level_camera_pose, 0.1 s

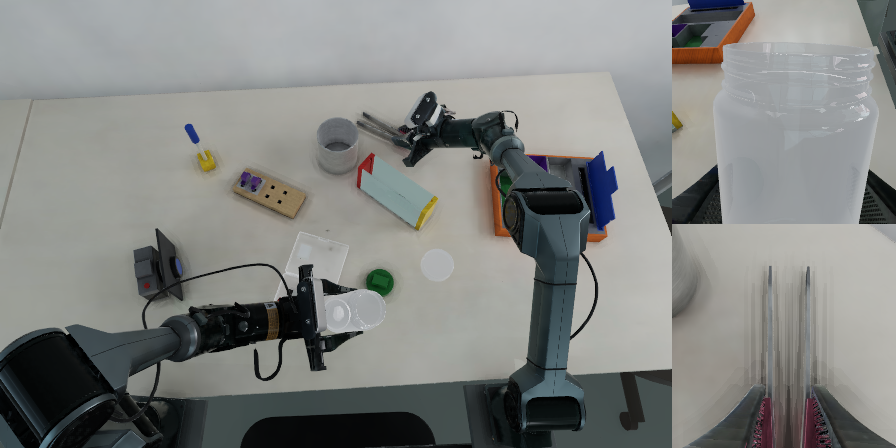R 139 841 570, -66 64 40, 52 0 85, 25. L 19 735 152, 89 42 19, 12 18 -98, 63. Camera 860, -1 92 39, 100 1 0
R535710392434564540552500585025 L505684288589542519512518402063

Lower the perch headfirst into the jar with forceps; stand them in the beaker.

R535711392434564540552501585023 L505684288589542519512518402023
